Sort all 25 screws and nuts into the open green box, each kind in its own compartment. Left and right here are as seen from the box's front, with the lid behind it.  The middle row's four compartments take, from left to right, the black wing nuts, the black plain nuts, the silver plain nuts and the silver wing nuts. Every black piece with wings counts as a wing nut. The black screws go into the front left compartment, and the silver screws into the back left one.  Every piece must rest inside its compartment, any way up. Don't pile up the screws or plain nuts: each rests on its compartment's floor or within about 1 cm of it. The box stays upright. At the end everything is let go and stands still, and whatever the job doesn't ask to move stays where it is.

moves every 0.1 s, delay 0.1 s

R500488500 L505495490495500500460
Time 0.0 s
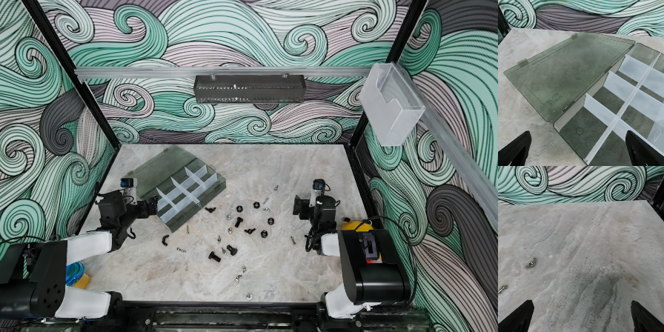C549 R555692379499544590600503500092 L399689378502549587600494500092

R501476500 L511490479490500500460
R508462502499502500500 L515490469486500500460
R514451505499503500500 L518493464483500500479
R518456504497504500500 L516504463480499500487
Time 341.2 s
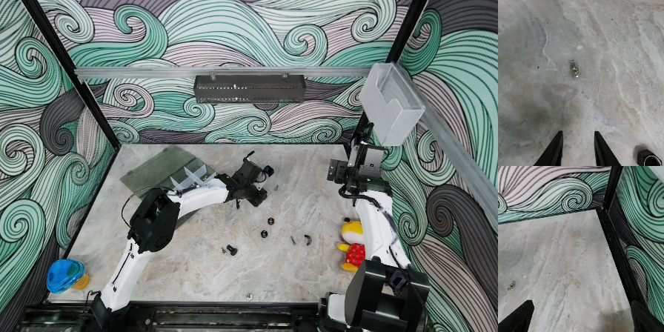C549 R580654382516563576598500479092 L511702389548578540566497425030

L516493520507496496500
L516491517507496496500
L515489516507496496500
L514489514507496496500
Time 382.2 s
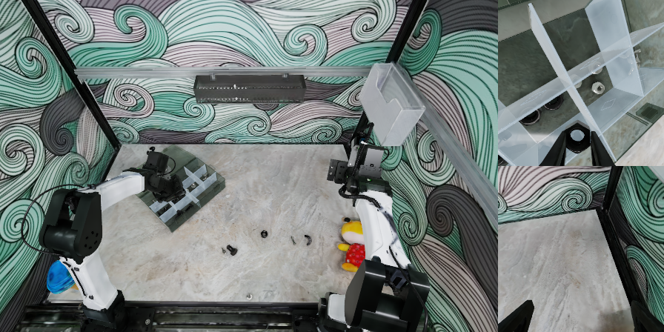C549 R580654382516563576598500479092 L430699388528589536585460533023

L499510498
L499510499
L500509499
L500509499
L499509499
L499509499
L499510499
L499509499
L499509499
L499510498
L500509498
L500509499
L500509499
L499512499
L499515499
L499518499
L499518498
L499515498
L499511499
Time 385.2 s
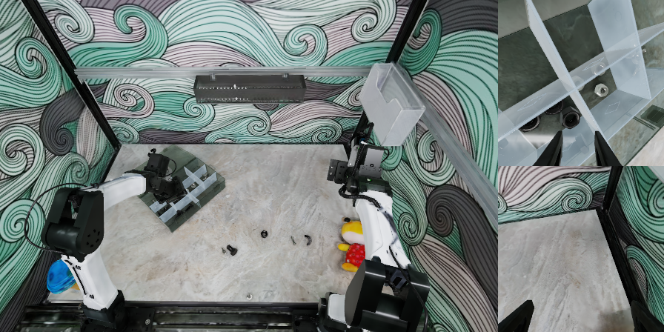C549 R580654382516563576598500479092 L431702388528589536585460533031

L499507498
L499504498
L499503498
L499503498
L499503497
L499503497
L500503497
L500503497
L499503497
L499503498
L499503498
L500503497
L500503497
L500503497
L499503498
L499503498
L499503497
L499502497
L500502497
L499502497
L500502497
L499490497
L499477497
L501457496
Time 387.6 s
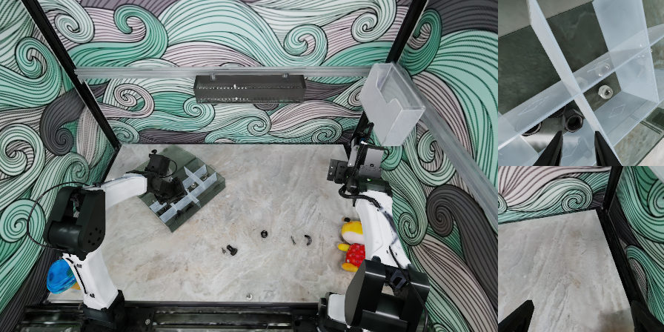C549 R580654382516563576598500479092 L430703388527590534586461534031

L503437497
L516439492502500501500
L529450485502501503500
L537469476500501504500
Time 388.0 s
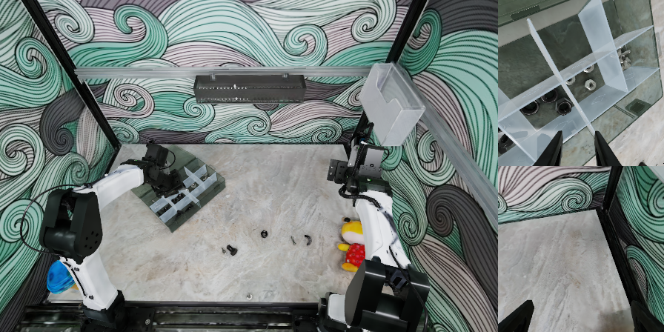C549 R580654382516563576598500479092 L433691388527590534586462533031

L538483474499500506507
L534486478500498506507
L533484482502497506505
L533484483503496505500
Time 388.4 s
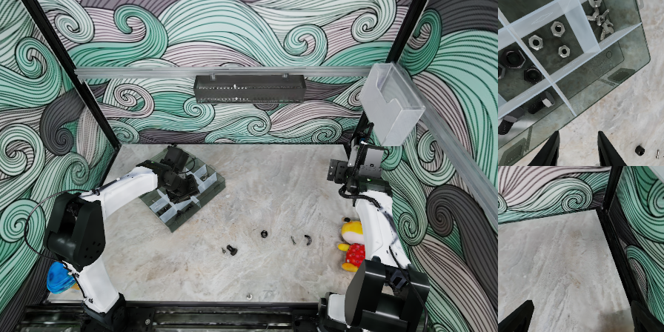C549 R580654382516563576598500479092 L449690378523593528591469528037

L534484485504496505500
L534485486504496505500
L534487486504496505500
L534492486503496506500
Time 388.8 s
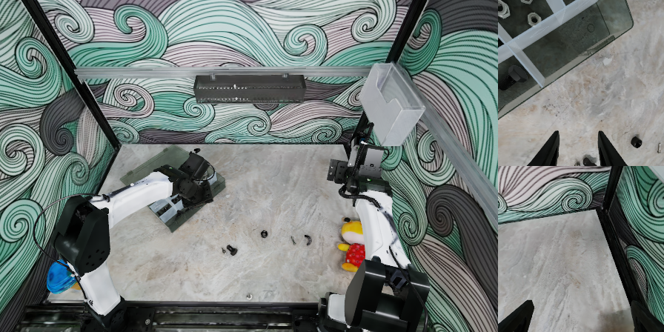C549 R580654382516563576598500479092 L462688371520594529593472525037

L534498485502496507500
L534501484501496507500
L533500484502496507500
L533498484502495507500
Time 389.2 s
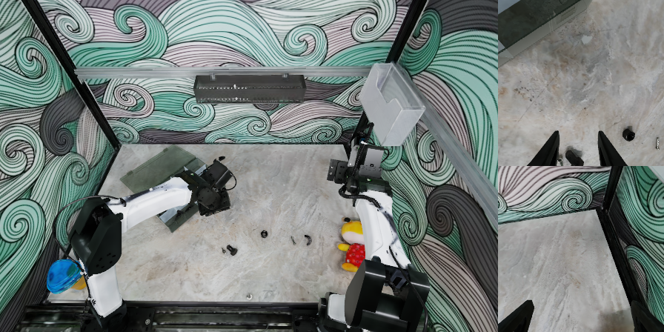C549 R580654382516563576598500479092 L473690365515595529595478523037

L533497484502495507500
L533498484502496507500
L531499483502496507500
L530500482502496507500
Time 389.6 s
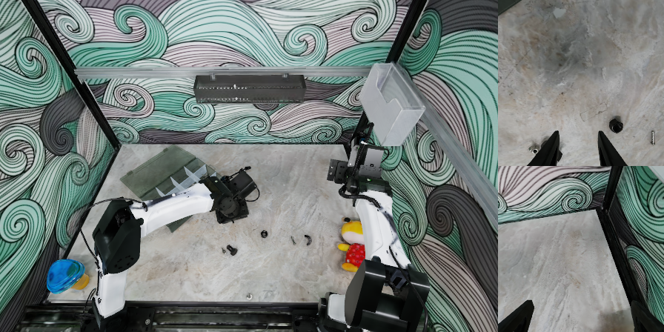C549 R580654382516563576598500479092 L487691359511595529596482521037

L530499482502496508500
L530499481503496508500
L530500481503496508500
L527501481502496509500
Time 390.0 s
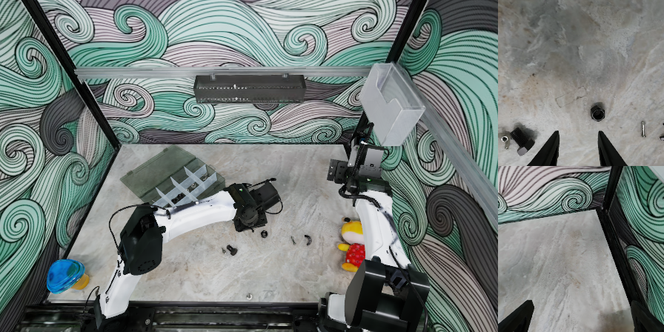C549 R580654382516563576598500479092 L501692352507595530597487520037

L523501483502496509500
L513500488502496508500
L500506494501496509500
L493510500500495509500
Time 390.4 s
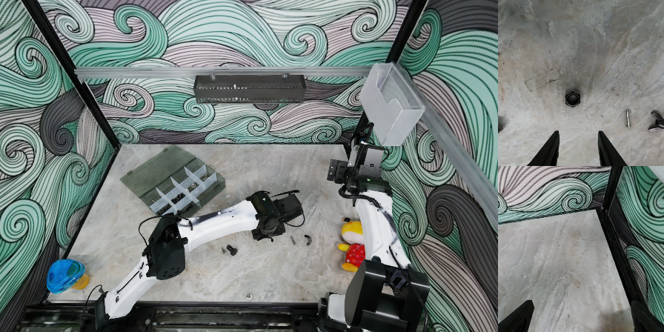C549 R580654382516563576598500479092 L513695347503595531598491519037

L492513503500495508500
L493513503501496507500
L493510503501497506500
L495505504502497504500
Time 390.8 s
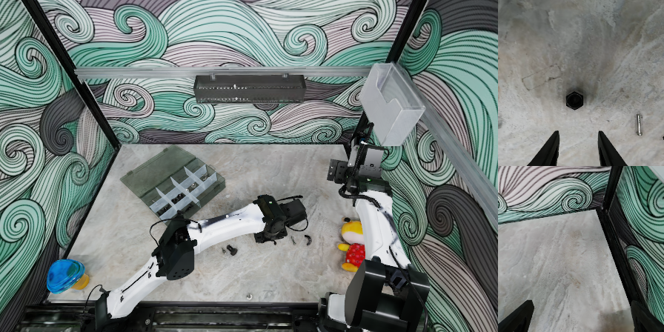C549 R580654382516563576598500479092 L512700346498596529598496521037

L497503505502497504500
L497503505502497504500
L496504505502497504500
L493504503502497504500
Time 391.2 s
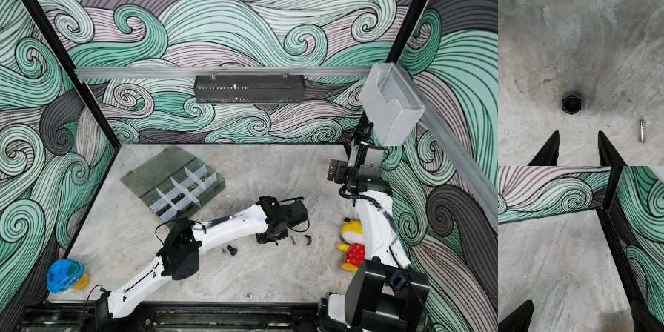C549 R580654382516563576598500479092 L514703347497596528598497521037

L493501503502497504500
L494498503502497503500
L494498503502497503500
L493497502502497503500
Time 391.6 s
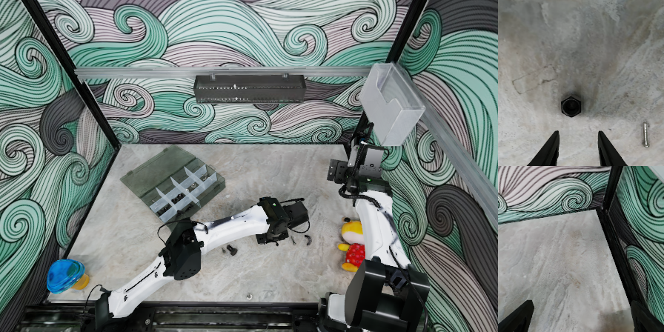C549 R580654382516563576598500479092 L514704347495596528598499521037

L494496503502497503500
L494496503502498503500
L494496503502498503500
L493497502502498503500
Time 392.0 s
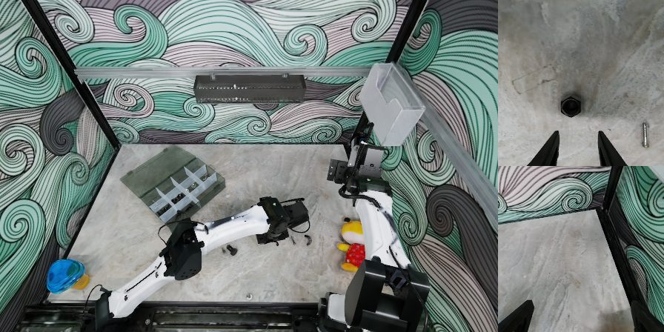C549 R580654382516563576598500479092 L514704347495596528598499521037

L493497502502498503500
L493497502502498503500
L493497502502498503500
L493497502502498503500
L494497502502498503500
L496498502502498502500
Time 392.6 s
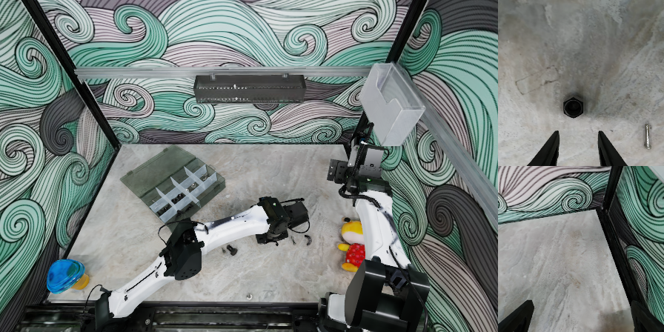C549 R580654382516563576598500479092 L513704347494596528598500522037

L498498501
hold
hold
hold
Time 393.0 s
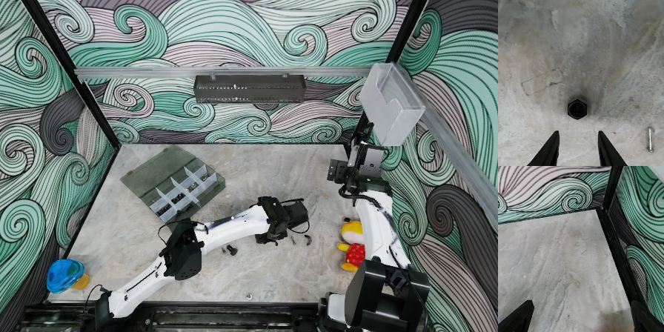C549 R580654382516563576598500479092 L512703348492595529597501523037

hold
L499507503500501500500
L498512505500503500500
L498517506500504500500
L500513507500504499500
L503505510501504496500
L505501510502504496500
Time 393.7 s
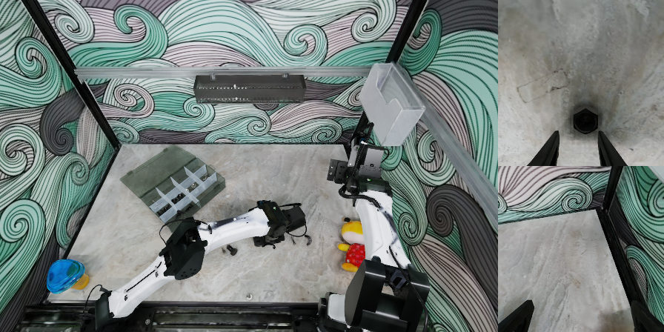C549 R580654382516563576598500479092 L510710348489595528598505522037

L503501508501504496500
L505498507501504496500
L503500507501504496500
L503500507501504497500
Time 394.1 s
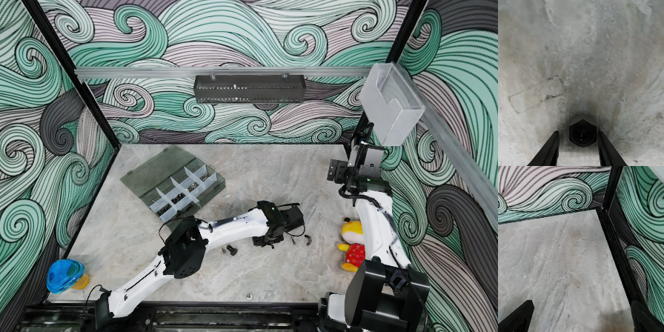C549 R580654382516563576598500479092 L510712349490595529598504519037

L502500505500503497500
L501499505
L500499504
L500499503
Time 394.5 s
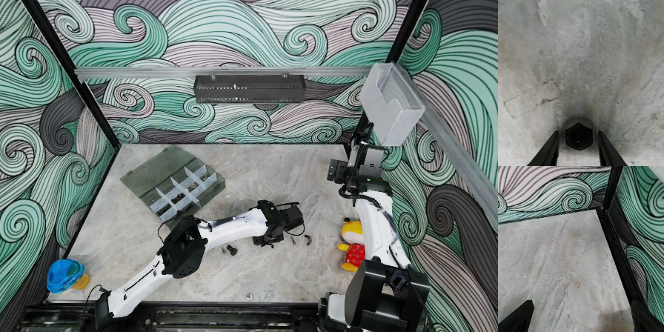C549 R580654382516563576598500479092 L510713350492595530598502518037

L500500503
L500499502
L500499502
L500499502
L500499502
L500499502
L499500502499501499463
L499499502499501499463
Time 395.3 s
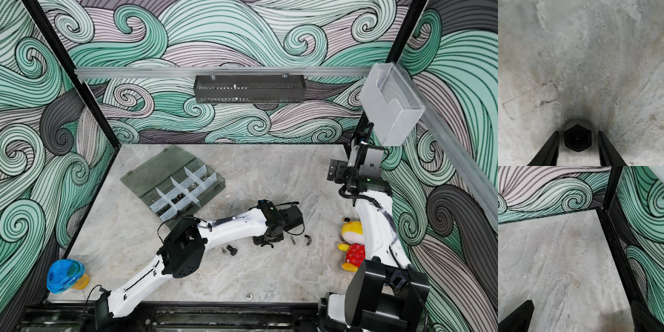C549 R580654382516563576598500479092 L510713350493595531598502517023

L499499501499501499479
L500499500499501499479
L500499500499500499479
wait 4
L500487500
L500474500
L486462506498497499490
L474451511497494498490
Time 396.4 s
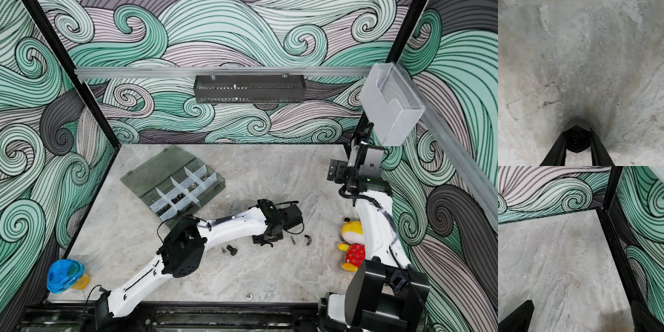C549 R580654382516563576598500479092 L510711351492595530598502517023

L462455514496492498490
L457460514496491498490
L458469512496491498490
L462477510496492498490
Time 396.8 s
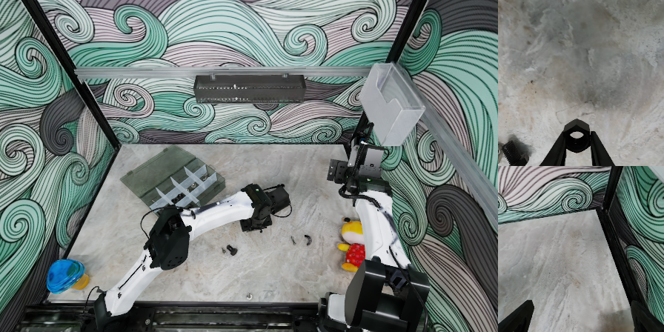C549 R580654382516563576598500479092 L498701357490596525596503527023

L464480508495492498490
L464479509496492498490
L463476511496492497490
L462475511496492497490
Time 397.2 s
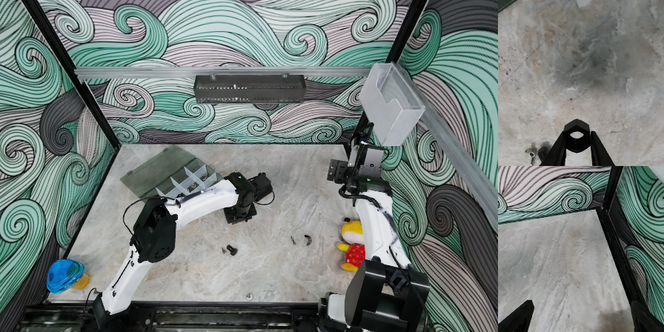C549 R580654382516563576598500479092 L484699362487597519593505537023

L463475511496492497490
L462476510496492497490
L462477508496493498490
L462478507496493498490
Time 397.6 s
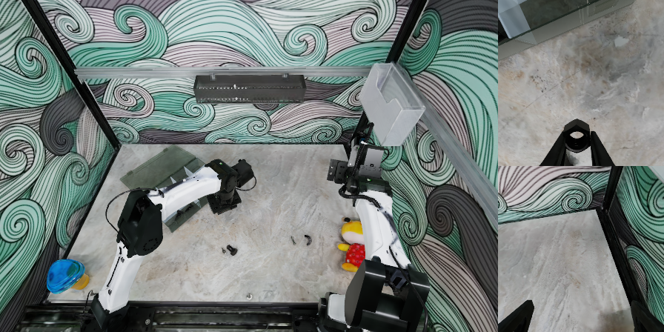C549 R580654382516563576598500479092 L471694368486598514588505548023

L462478508496493498490
L461480508495493497490
L461481507495493497490
L461482507495493497490
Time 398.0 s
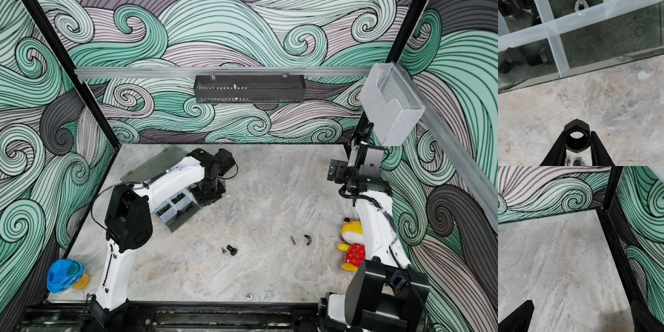C549 R580654382516563576598500479092 L457691373486599508582507557023

L462483507496493497490
L463483508496494497490
L463484509497493496490
L465484510497494496490
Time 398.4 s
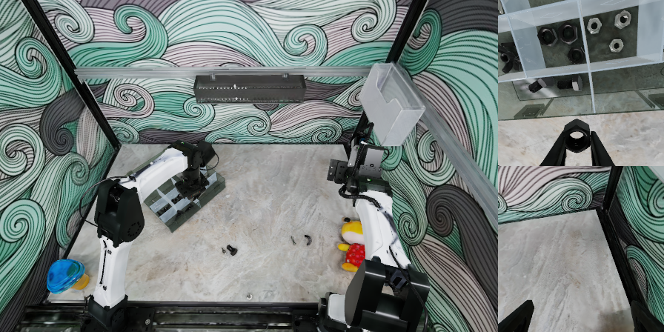C549 R580654382516563576598500479092 L443690377487599501576510565023

L470484510498494496490
L479485508499496496490
L487495505497498498490
L492503502496500498490
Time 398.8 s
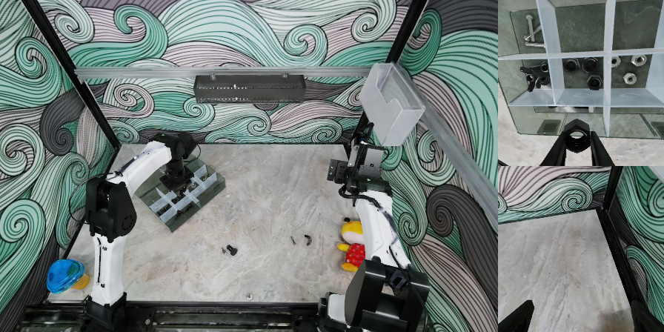C549 R580654382516563576598500479092 L431688381490599498570509571023

L495508501495500499490
L497511500494500499490
L497510501495500499490
L497507501496500499490
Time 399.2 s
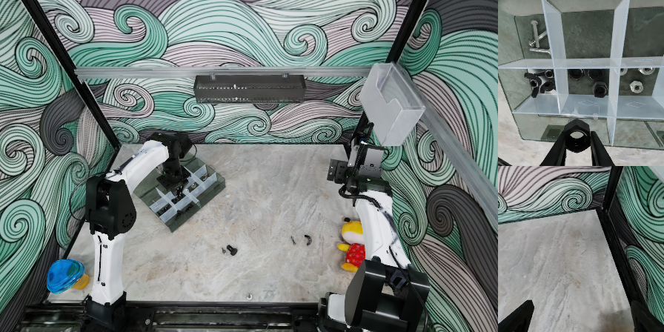C549 R580654382516563576598500479092 L429690382490599494569511572023

L498505501497500499490
L498505502497500499490
L498507502496500500490
L500505501497500500490
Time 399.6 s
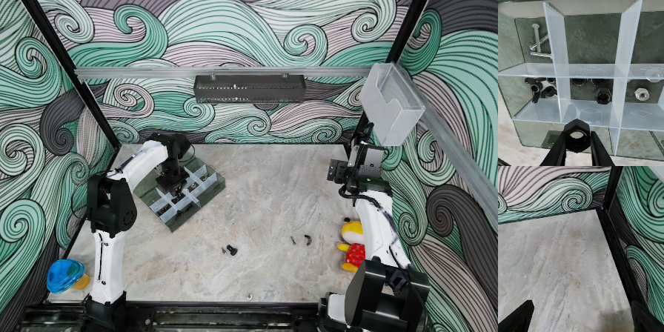C549 R580654382516563576598500479092 L426693383490599492568513573023

L501503500
L502499498
L503499498
L503499498
L503499498
L502499498
L502499498
L503499499
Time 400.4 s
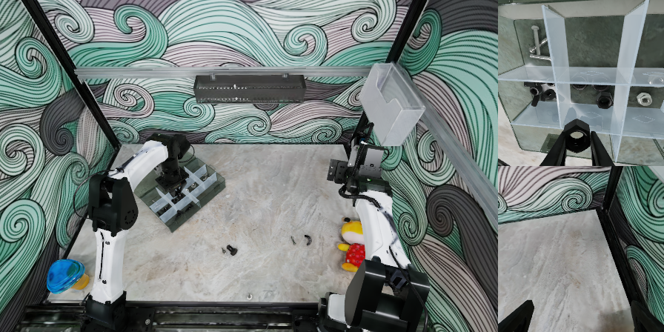C549 R580654382516563576598500479092 L426694383490599491567514573023

L503499499
L503499500
L503500499
L503500499
L503500499
L503500499
L503500499
L503500499
L503500499
L502501500
hold
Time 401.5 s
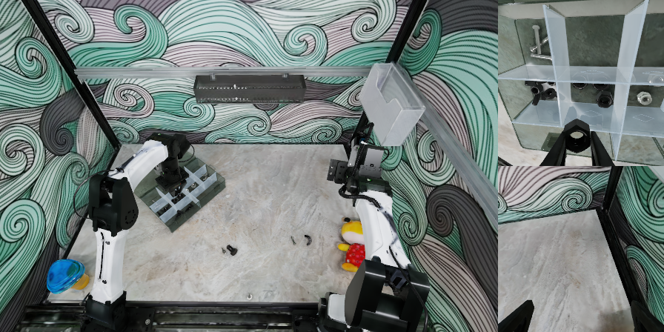C549 R580654382516563576598500479092 L426693383490599491567514573023

hold
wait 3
L501507499
L500512499
L500517499
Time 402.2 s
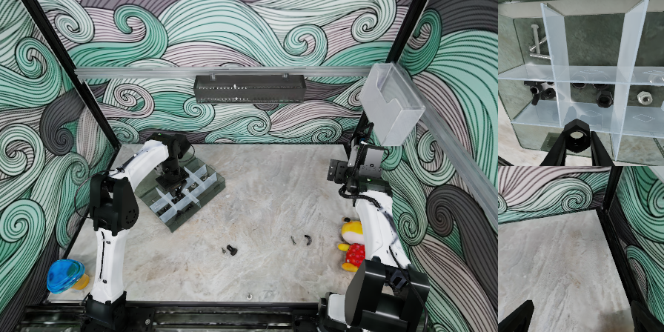C549 R580654382516563576598500479092 L426694383490599490568514572023

L500518499
L500516501
L500514501
L500513501
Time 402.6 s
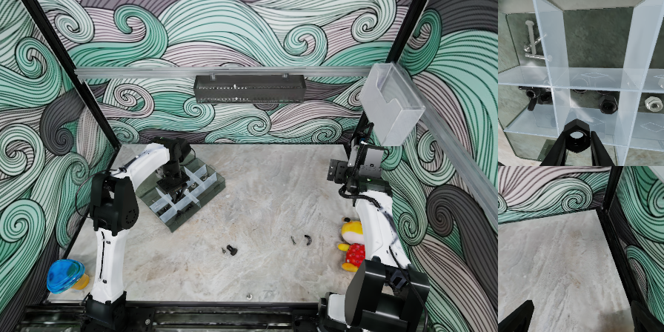C549 R580654382516563576598500479092 L426698382490599489568515572023

L501514501
L501512501
L501509501
L500508500
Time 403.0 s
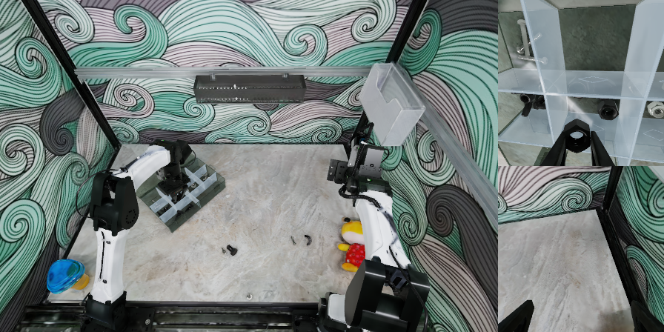C549 R580654382516563576598500479092 L426700382490599489568515572023

L500506500
L499506499
L499505499
L499505499
